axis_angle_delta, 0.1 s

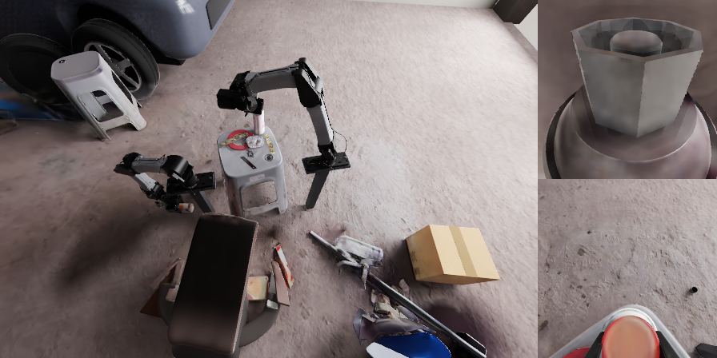R 266 -33 166, 65 -36 -67, -49 -87 0, 36. L 115 515 -429, -7 -28 -96, 98 -22 -1, 58. Camera -519 50 820, 51 -9 -86, -18 -98 -1

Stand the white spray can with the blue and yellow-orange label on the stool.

right position: -0.8 0.1 -1.6; rotation: 0.05 1.00 0.00 4.1; gripper: 0.0
left position: 0.7 1.5 0.7; rotation: 0.88 -0.42 0.24 2.1; gripper: 1.8
